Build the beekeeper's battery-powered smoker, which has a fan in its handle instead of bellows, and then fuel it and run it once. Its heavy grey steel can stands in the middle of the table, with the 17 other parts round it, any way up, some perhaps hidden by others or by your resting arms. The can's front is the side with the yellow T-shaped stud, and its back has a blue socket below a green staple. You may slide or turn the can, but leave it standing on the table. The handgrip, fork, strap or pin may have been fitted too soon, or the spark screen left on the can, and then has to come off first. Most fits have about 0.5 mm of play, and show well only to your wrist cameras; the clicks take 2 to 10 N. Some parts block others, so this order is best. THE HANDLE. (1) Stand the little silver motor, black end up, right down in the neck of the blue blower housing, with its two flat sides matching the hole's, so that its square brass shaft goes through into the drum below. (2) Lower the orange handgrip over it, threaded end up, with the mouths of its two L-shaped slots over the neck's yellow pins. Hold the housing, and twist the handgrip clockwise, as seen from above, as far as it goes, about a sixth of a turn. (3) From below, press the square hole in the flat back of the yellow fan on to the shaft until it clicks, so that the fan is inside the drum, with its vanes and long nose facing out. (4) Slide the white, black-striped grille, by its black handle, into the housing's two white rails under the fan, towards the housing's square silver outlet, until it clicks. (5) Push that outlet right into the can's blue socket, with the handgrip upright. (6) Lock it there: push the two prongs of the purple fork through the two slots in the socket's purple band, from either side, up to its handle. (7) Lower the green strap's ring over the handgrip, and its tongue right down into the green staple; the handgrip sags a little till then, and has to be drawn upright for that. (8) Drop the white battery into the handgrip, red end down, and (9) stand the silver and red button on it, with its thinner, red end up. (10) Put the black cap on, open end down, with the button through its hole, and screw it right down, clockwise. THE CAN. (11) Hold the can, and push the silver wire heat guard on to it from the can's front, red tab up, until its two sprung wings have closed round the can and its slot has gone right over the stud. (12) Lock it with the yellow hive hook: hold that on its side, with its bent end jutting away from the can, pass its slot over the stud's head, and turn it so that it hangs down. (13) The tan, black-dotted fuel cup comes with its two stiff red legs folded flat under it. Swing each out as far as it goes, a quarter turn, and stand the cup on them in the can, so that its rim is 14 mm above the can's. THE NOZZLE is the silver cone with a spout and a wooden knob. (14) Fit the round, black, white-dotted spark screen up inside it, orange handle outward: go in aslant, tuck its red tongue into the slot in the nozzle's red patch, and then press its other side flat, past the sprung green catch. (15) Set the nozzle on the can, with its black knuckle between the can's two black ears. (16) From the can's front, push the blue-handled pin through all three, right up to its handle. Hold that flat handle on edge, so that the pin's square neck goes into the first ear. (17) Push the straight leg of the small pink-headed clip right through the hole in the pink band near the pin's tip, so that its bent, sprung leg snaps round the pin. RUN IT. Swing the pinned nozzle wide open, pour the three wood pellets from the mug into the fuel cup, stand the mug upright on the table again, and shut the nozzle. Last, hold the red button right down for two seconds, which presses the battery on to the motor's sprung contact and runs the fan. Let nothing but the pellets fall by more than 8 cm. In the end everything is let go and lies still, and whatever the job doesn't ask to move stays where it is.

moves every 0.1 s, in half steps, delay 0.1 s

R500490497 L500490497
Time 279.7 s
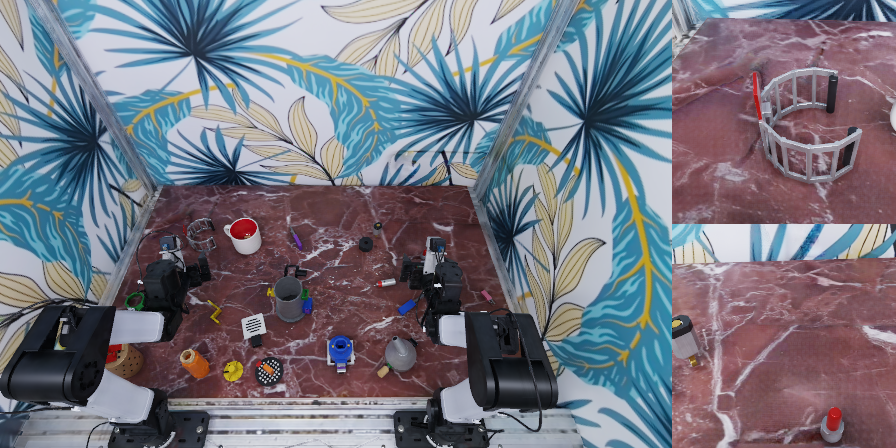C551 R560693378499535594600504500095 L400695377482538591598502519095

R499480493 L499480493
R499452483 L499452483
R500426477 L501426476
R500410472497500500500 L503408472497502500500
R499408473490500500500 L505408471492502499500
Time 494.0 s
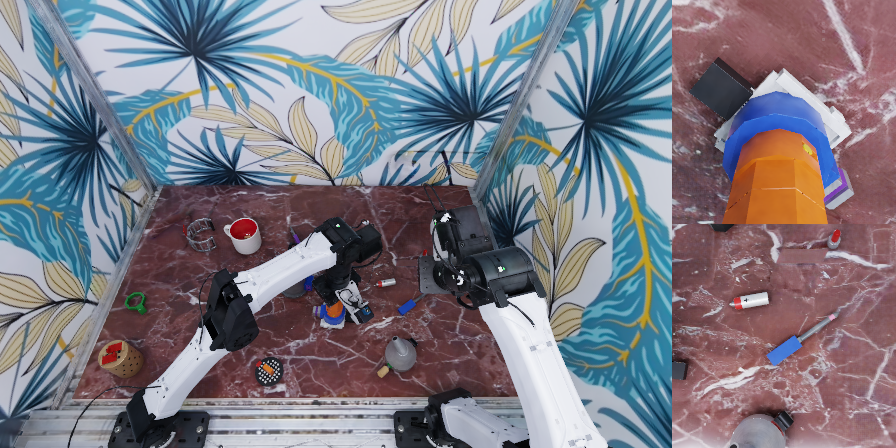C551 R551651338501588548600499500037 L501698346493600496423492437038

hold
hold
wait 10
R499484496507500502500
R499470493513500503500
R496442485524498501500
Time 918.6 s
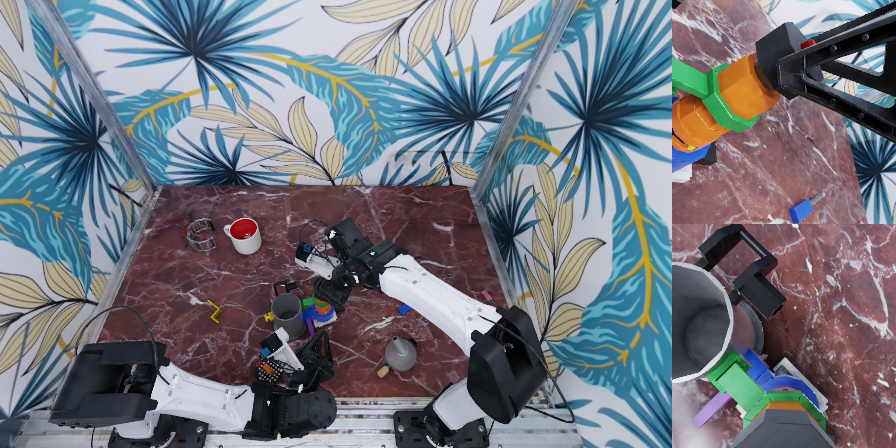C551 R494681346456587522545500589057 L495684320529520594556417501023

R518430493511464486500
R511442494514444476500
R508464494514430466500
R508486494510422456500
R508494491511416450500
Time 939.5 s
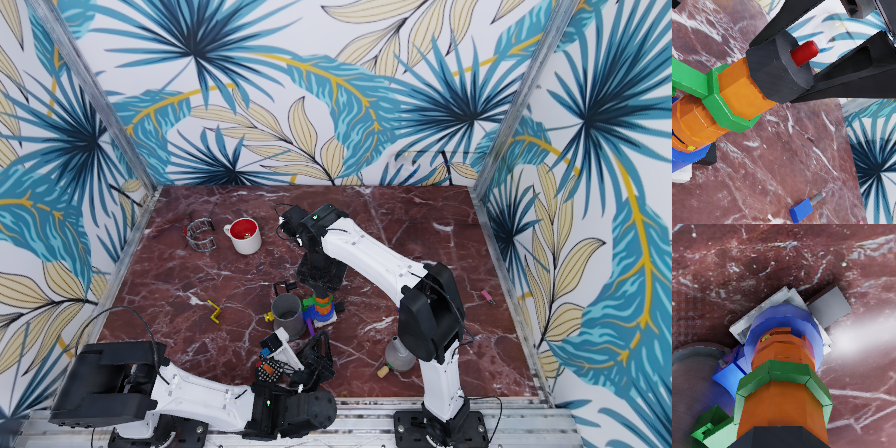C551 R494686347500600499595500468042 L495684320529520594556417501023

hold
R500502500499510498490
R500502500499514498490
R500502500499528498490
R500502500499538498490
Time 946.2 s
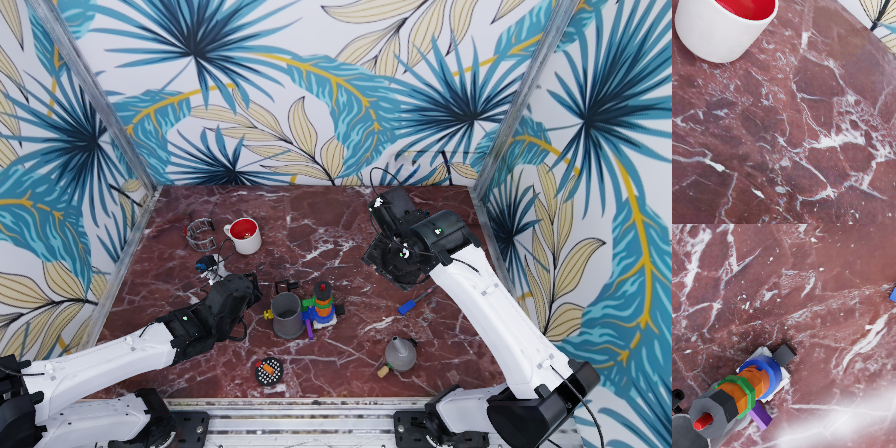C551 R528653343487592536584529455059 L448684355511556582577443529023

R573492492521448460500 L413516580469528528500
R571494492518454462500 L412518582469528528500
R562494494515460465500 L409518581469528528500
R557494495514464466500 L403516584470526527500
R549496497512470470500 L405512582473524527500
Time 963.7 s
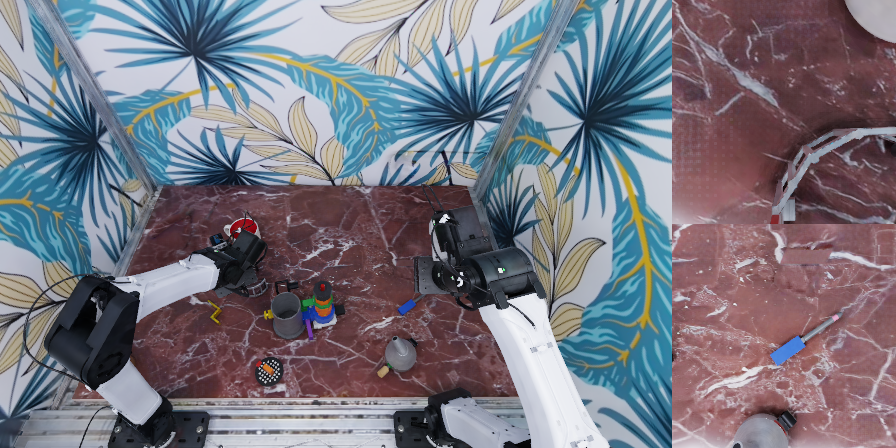C551 R550651338500588548600499500060 L433705365476588542586499551004

L500502497499500498512
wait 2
L502502496
L502502496
L500502497
L500502497
L502502496
L502502496
L502502496
L500502497
L500502497
L500502497
L502502496
L502502496
L502502496
L500502497
L502496493500500500526
L505488491500500500526
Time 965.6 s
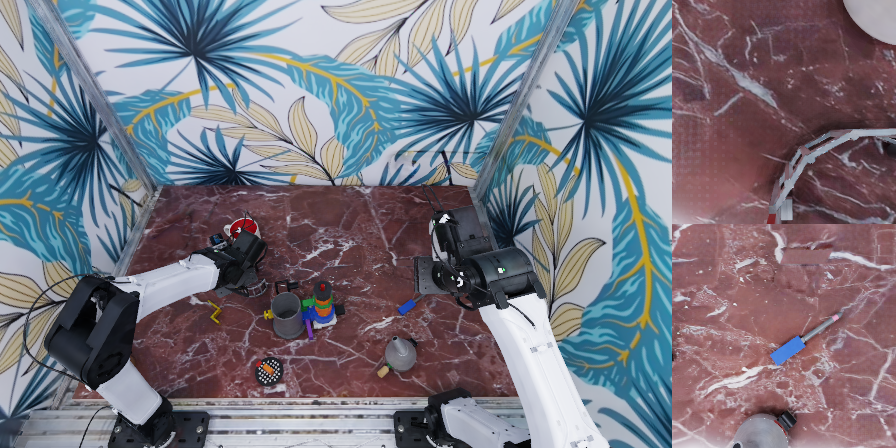C551 R550651338500588548600499500060 L433705365476587542586498551016

L509472482498502501514
L512454477
L515440477496516501500
L516426487496526501500
L510434497488546502500
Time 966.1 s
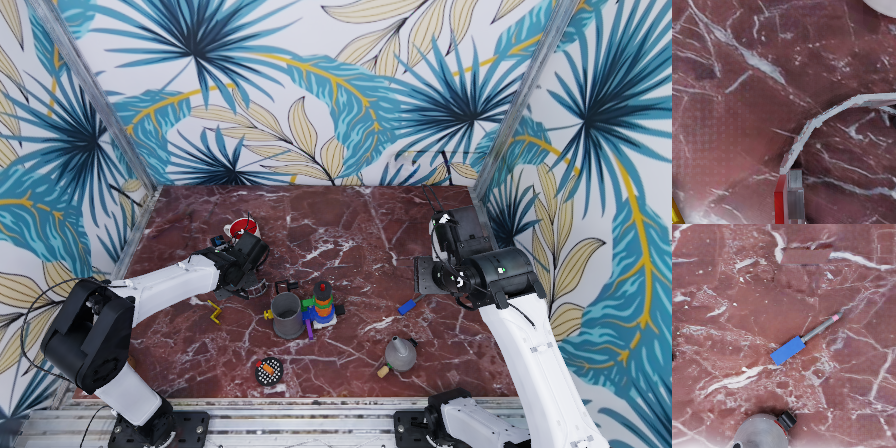C551 R550651338500588548600499500060 L434704361476589539587502550042

L510450500478564502500
L510464500471580505500
L504468502468588505500
L508466504467594504500
L511466504467598504500
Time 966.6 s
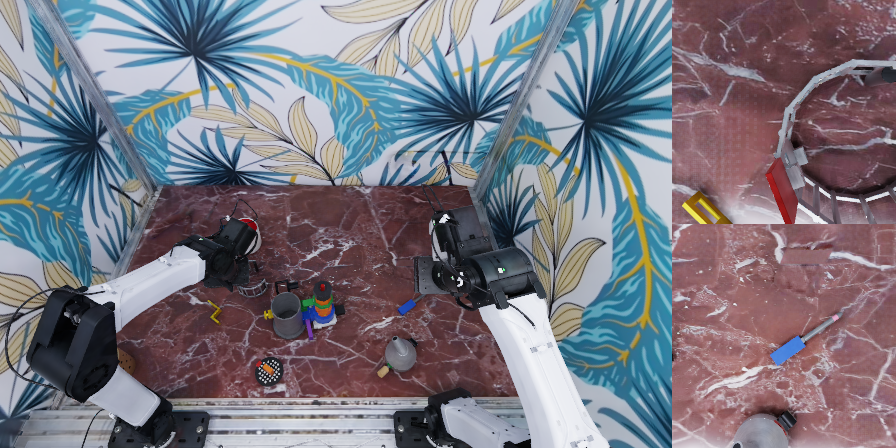C551 R550651338500588548600499500060 L434696361486593534599510513042

L513472503466598502500
L513484497464596503500
L509490492464592503500
L510488490466588502500
L508484491470580501500
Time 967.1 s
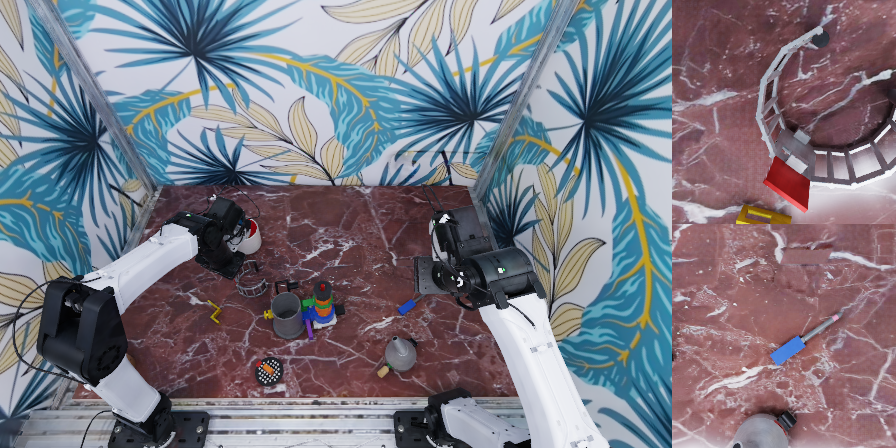C551 R550651338500588548600499500060 L433692364496598519590512459042

L508484491472572500500
L507486489474564500500
L505486491476558499500
L504488489477550498500
L502490490480542498500
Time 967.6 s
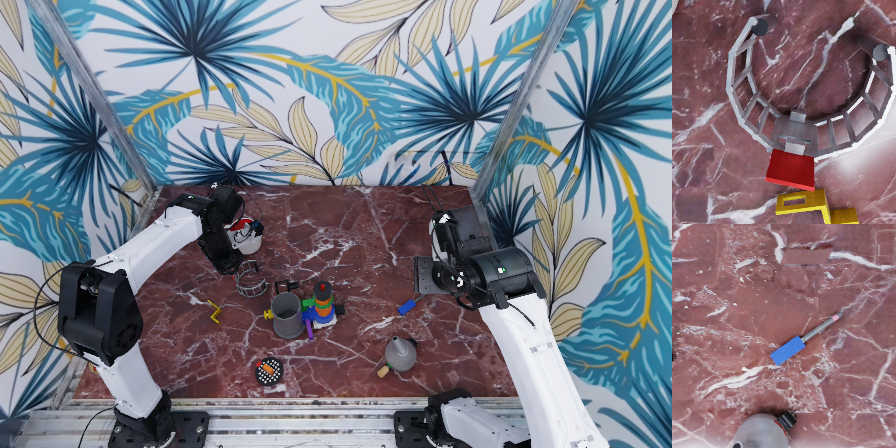C551 R550651338500588548600499500060 L433690365497600506567507426042

L504498489483532495500
L505504491486526496500
L507508492489516493500
L507510497494510492500
L507508499497506493500
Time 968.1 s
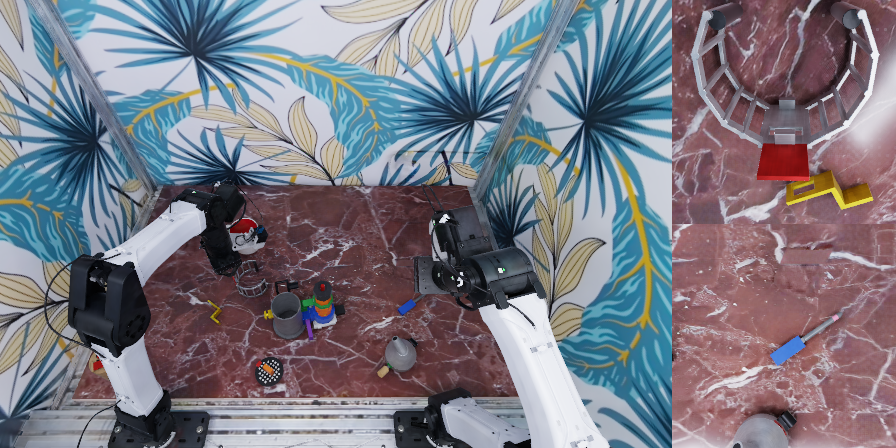C551 R550651338500588548600499500060 L433691364495600499554502416042

L507508499497502493500
L507508497497502493500
L506506495495502491500
L506506495494502492500
L506504495494500492500
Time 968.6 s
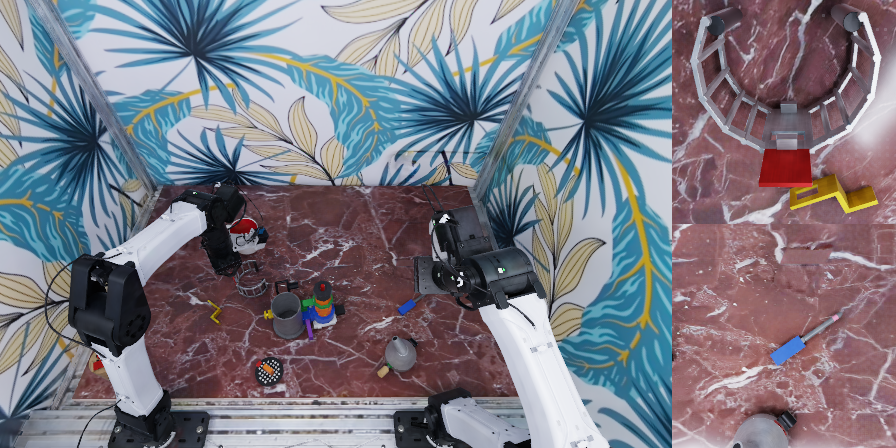C551 R550651338500588548600499500060 L433692364495600500552502415042

L507504497495500494500
L509504495497500493500
L509502495497500493500
L509502495497500493500
L508502494495500494500
L508502494495500494500
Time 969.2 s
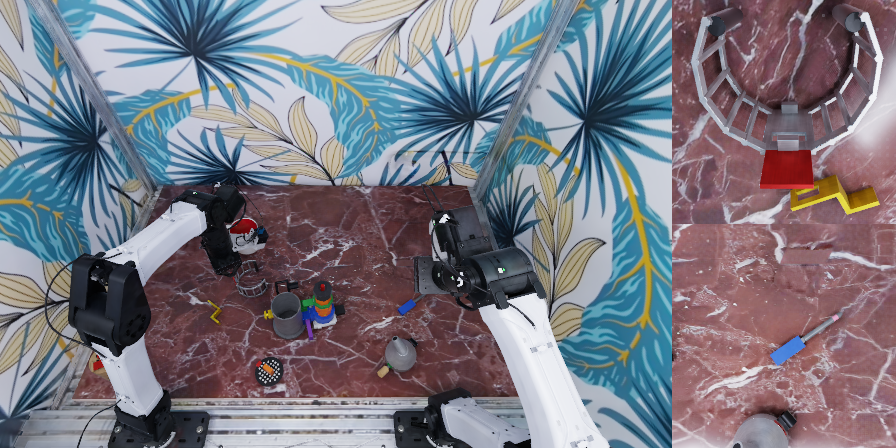C551 R550651338500588548600499500060 L433692364495600500552502414042

L508502494495500494500
L508502494495500494500
L508502494495500494500
L506502495495500494500
L505502496496500495500
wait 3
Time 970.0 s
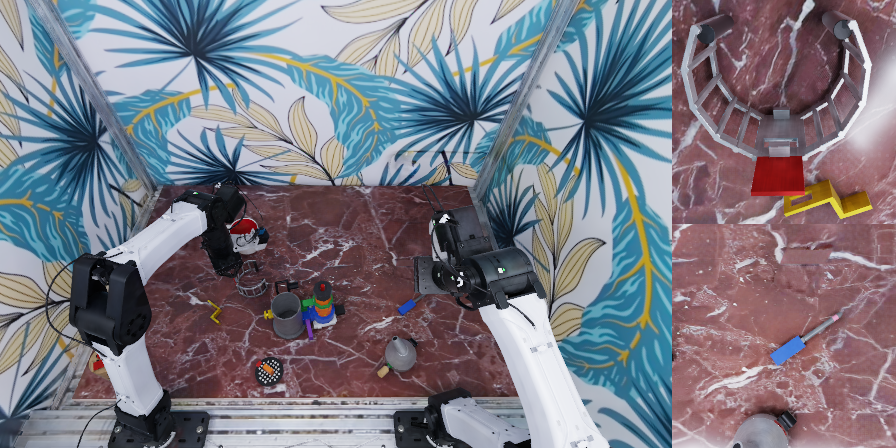C551 R550651338500588548600499500060 L434693364497600498552500414042

hold
L499506498
L496516498
L497524500
L497532500
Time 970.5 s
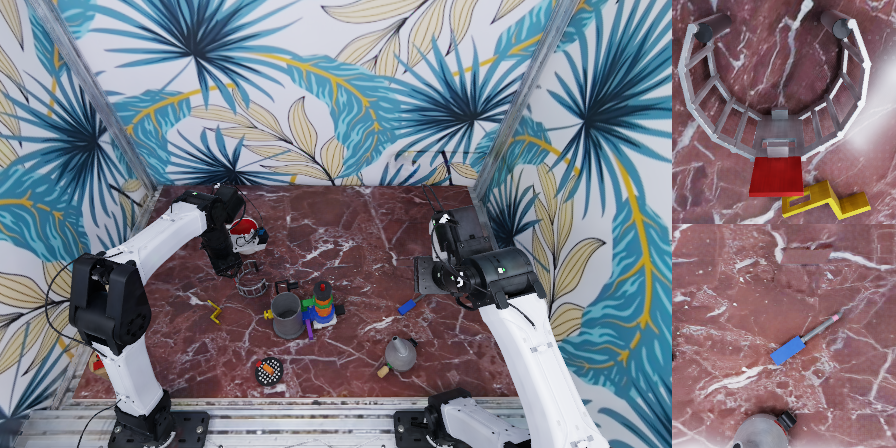C551 R550651338500588548600499500060 L433694363498600497552499415042

L501530504
L502526506
L502522506
L502522506
L502522506
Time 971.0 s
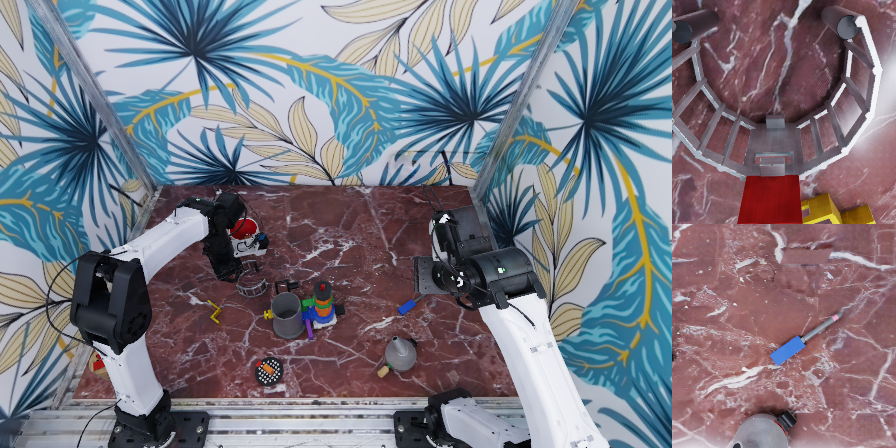C551 R550651338500588548600499500060 L433698363498600497552498415042

L502522506
L501518504
L501512504
L501506504
L501504504
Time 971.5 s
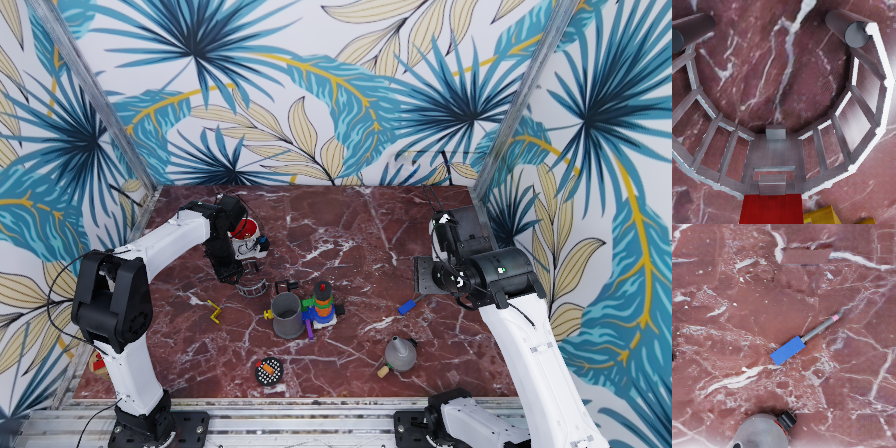C551 R550651338500588548600499500060 L433701363498600497552499415042

L500504503
L501504502
L501504502
L500504503
L500504503
L501504502
L501504502
L501504502
L501504502
L501510502
L501516502500500500500
L500514500
L500510503
L501504502
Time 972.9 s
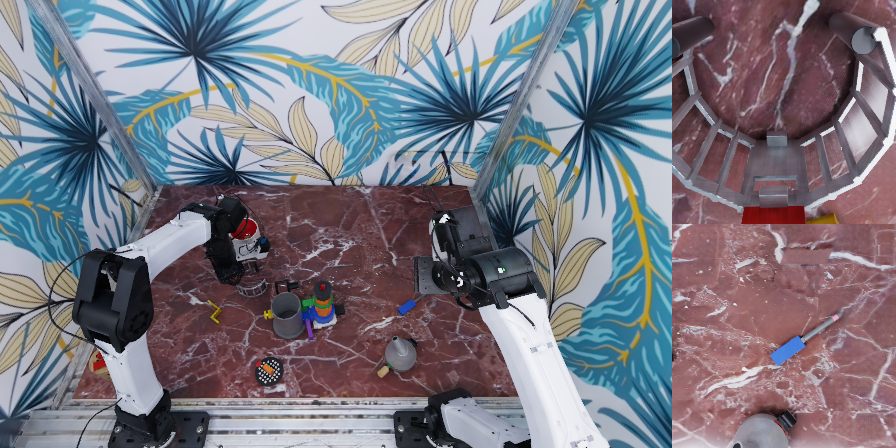C551 R550651338501588548600499500060 L433702363498600497552499415042

hold
hold
L500502500500500500470
L500502500500498500470
L500502500500500500484
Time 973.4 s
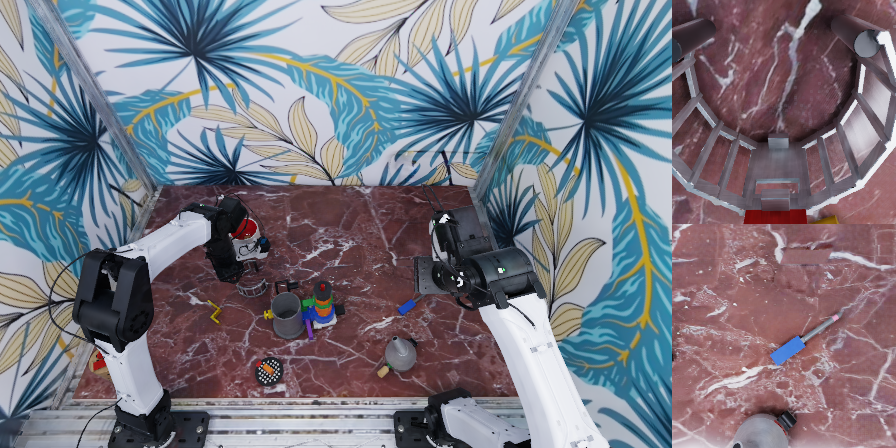C551 R550651338501588548600499500060 L433703364498600498552499415027

L500502500500500500488
L500502500500500500488
L500502500500500500488
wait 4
R488506502501492502500 L499494498
R477512503503484503500 L499486498
R449526507507460505500 L499466493
R427538508509442508500 L498446488498498501490
R399546512514420511500 L497428461497494503490
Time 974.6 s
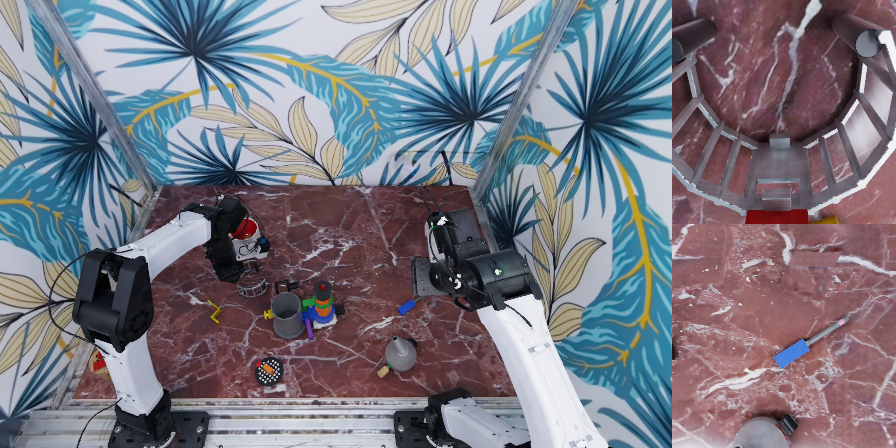C551 R549652339499587548600499505060 L433703364498600497552499415026

R383544518520408515500 L496412441497490503490
R374544522521402516500 L493410403497484505490
R368540522524398520500 L491414371493478508490
R368536522524398520500 L490428341488476510490
R370538518524400520500 L485436335484472513490
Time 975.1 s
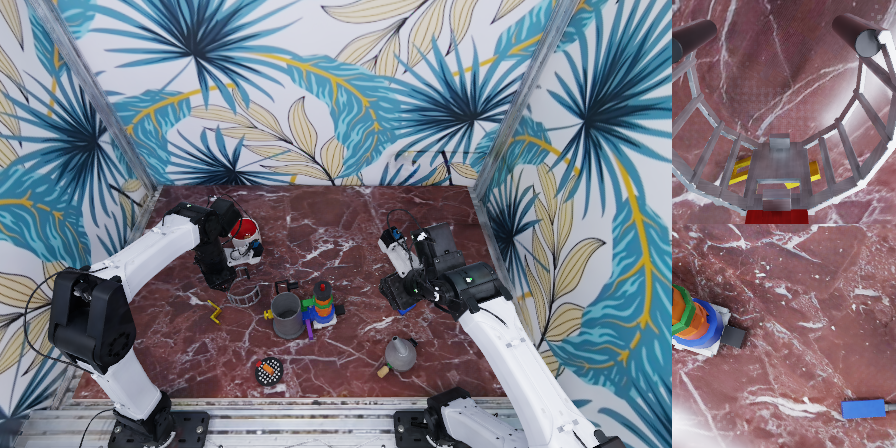C551 R529665341466584543582504557060 L432691349496600492558496419025

R379532513524406520500 L485446348487476513490
R390528507522412518500 L488454361489480512490
R404522503519424518500 L500472405495496507490
R413520498517432517500 L511486440501510502490
R428518494513446516500 L523504487507528497490
